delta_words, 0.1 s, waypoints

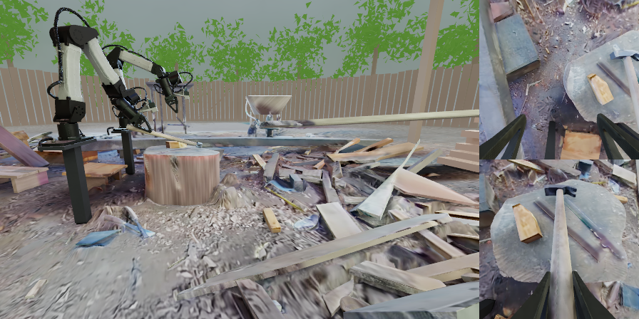R -448 101 1112, 65 74 16, 28 -4 -96, 29. L -387 9 1388, 33 94 3, 22 -5 -97, 93. Camera 404, 0 22 98, 100 0 0

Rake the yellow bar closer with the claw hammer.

R right 10 up 18 away 6 tipaway 3 cw 2 tipright 4 close 29 L right 1 tipaway 0 open 1
